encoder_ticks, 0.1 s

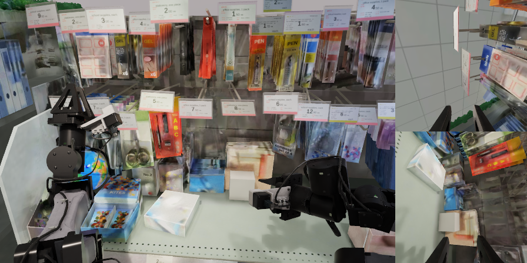R joints 70 21 25 -20 26 -69, 142 -113 237, 69 68 -26, 35 0 94, 36. L joints 21 24 17 68 7 69, 145 349 477, 50 6 86, 87 -3 -50, 29. Camera -484 -8 642, 92 9 -38, 10 -99 0
2848,2285,2337,1820,2339,1261,36,2282,2320,2244,2822,2126,2839,29

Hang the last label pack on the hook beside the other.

2848,2285,2337,1820,2339,1261,36,2305,2275,2214,2757,2141,2820,30
